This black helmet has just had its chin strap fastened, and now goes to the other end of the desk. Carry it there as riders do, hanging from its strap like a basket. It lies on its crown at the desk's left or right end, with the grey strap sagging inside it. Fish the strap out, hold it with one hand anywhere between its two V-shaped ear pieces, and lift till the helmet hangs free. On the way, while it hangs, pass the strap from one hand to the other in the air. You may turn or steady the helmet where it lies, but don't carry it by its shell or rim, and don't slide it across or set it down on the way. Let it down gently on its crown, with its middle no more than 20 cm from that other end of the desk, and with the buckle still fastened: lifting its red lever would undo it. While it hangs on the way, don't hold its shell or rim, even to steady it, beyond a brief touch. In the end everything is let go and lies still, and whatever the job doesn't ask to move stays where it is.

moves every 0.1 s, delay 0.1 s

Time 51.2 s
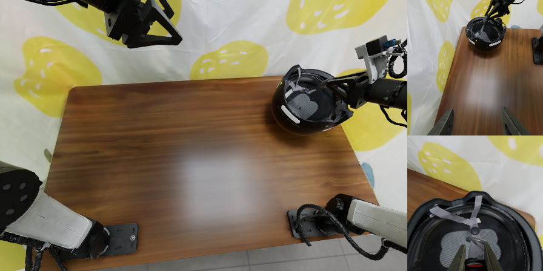C565 R592598338457555571586503550021 L491551323572565524524509403055

R500500500500500500529
R502495496500500500524
R503489492
R506479483
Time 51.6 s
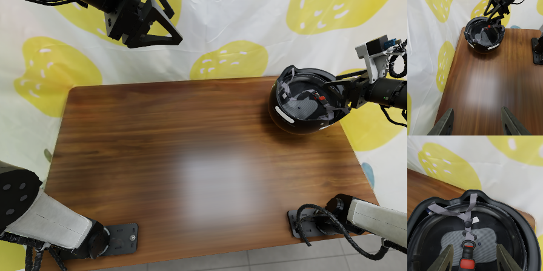C565 R592597338457555571586503550049 L491551323572565524524509403055

R508471476
R509468470
R507470467498497502500
R503480470496496503500
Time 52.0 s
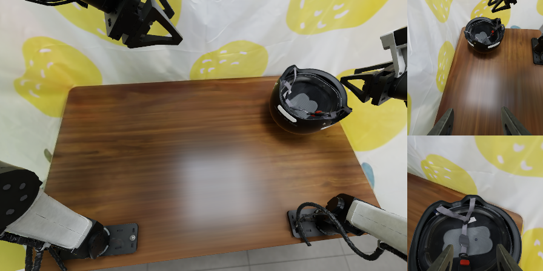C565 R596584332460553575588499548049 L491551323572565524524509403055

R499488474495496503500
R495498482495496503500
R494503487496496503500
R495505492498497503500
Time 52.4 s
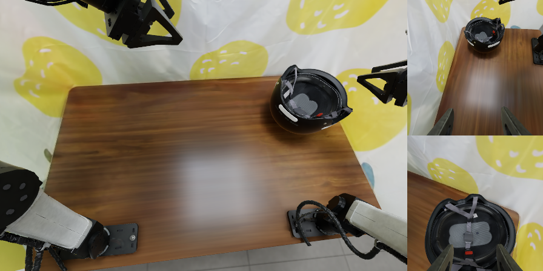C565 R597580327458555573587501549049 L491551323572565524524509403055

R497504494499498502500
R498503496
R498503496
R498503497
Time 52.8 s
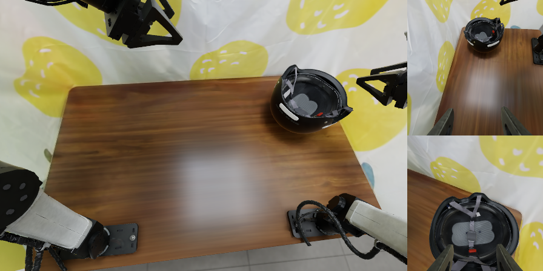C565 R596580326457555572586501550049 L491551323572565524524509403055

R498503497
R499503498
R499503499
R500504499
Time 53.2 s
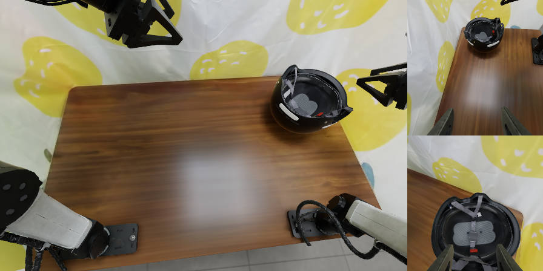C565 R596580326456554572586502551049 L491551323572565524524509403055

R500504500
R500503500
hold
hold
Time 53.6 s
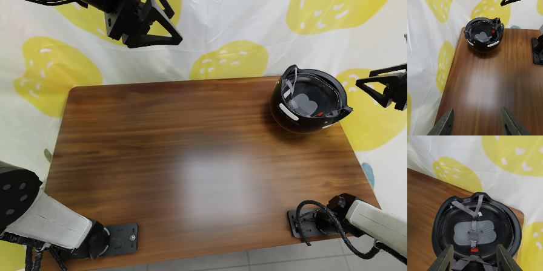C565 R596581325456554571586502551049 L491551323572565524524509403055

hold
hold
hold
hold
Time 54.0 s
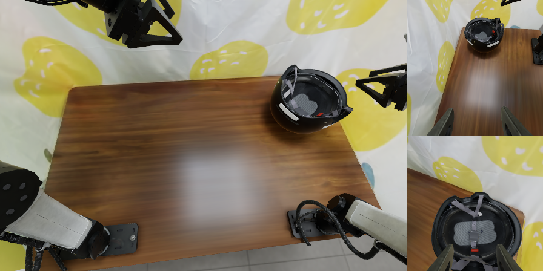C565 R596581325456555571586503551049 L491551323572565524524509403055

hold
hold
hold
hold
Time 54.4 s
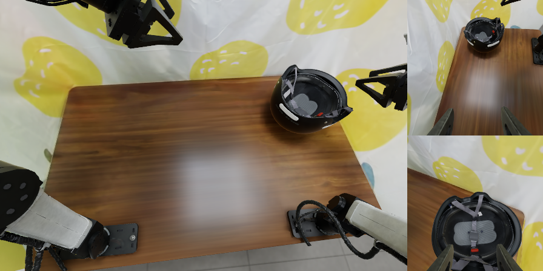C565 R596581325456555571586503551049 L491551323572565524524509403055

hold
hold
hold
hold
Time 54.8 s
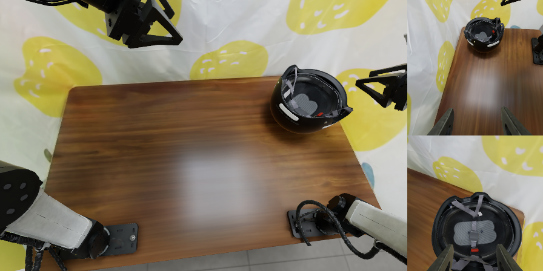C565 R596581325456555571586503551049 L491551323572565524524509403055

done
